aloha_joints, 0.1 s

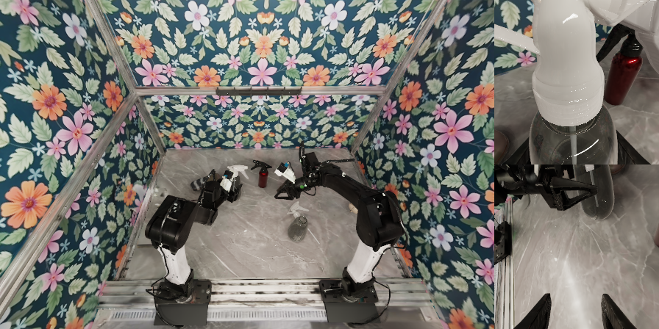R joints 18 106 79 -43 -50 -30, 342 -67 151, -3 79 -61, 82 -33 -46, 46. L joints -18 105 38 51 13 5, 430 128 106, 81 -49 -31, -53 -85 -3, 63. Camera -113 69 903, 64 0 -77, -1 -100 0
[-0.314, 1.838, 0.655, 0.883, 0.222, 0.094, 0.68, 0.307, 1.853, 1.375, -0.754, -0.869, -0.516, 0.50]

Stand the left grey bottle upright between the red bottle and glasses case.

[-0.331, 1.908, 0.709, 0.984, 0.018, 0.039, 0.57, 0.305, 1.853, 1.449, -0.954, -0.713, -0.415, 0.51]
